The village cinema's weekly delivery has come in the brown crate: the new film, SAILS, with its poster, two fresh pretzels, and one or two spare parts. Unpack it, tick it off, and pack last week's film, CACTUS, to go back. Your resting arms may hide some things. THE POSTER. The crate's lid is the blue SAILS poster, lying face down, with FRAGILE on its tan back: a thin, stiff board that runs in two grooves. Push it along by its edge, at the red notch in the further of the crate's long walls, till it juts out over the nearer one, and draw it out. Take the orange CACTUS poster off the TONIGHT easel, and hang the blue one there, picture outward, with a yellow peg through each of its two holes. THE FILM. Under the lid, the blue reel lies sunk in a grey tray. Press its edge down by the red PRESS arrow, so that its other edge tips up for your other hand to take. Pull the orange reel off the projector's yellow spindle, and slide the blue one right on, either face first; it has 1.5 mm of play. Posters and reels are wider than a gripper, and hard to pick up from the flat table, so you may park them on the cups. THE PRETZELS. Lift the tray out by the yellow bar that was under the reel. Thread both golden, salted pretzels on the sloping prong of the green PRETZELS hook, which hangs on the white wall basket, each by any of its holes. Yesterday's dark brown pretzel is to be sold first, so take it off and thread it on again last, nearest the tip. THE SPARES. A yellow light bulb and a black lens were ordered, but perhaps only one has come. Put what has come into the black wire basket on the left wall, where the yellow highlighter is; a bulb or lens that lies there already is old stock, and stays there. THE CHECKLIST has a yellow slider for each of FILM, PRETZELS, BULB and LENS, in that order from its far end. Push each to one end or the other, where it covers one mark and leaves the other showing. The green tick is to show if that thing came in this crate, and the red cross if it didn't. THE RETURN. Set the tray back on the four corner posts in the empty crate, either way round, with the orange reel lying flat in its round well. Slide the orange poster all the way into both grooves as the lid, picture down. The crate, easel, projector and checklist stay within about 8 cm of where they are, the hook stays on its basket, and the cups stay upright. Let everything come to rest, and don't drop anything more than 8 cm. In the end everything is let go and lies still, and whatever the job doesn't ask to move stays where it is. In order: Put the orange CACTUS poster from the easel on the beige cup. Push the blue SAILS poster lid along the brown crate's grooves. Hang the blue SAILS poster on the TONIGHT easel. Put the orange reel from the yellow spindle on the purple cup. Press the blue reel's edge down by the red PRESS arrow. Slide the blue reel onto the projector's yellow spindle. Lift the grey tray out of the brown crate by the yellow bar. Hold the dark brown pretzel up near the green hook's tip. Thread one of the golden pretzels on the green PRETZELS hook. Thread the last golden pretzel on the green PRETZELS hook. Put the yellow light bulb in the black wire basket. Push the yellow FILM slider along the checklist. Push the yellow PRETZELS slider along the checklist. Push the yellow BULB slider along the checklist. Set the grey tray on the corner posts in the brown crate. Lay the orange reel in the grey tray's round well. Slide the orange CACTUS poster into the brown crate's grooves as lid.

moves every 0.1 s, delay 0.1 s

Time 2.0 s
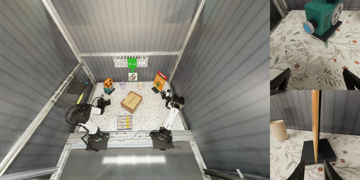C551 R583707411454503589589510545035 L401712385484548586599506515094

R500500502502495501500
R499500500501497501500
hold
hold
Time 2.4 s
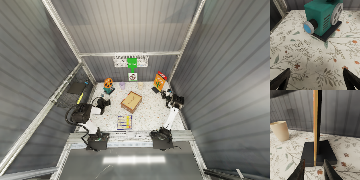C551 R583707412452502587587510548035 L401712385484548586599506515094

hold
hold
R501502501
hold
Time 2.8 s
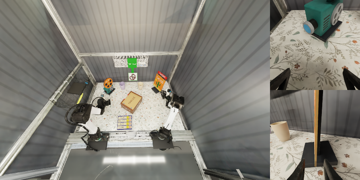C551 R583707412451501587587510549035 L401712385484548586599506515094

hold
hold
hold
R498500506
R494500512
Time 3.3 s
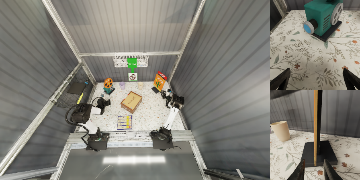C551 R583707412450501587586510549035 L401712385484548586599506515094

R494500511
R493502512
R492504512
R492505513497501501500
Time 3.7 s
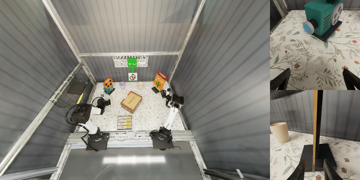C551 R582705415450499586586508550035 L401712385484548586599506515094

R494506510497501502500
R495507509497502502500
R496507509497502502500
R495506510497502501500
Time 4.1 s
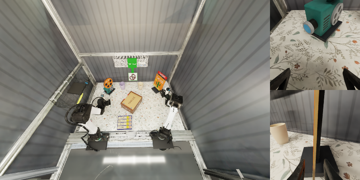C551 R581706418450499586586508550035 L401712385484548586599506515094

R494504511497501501500
R494504510497501501500
R496505507497502501500
R497507504497502501500
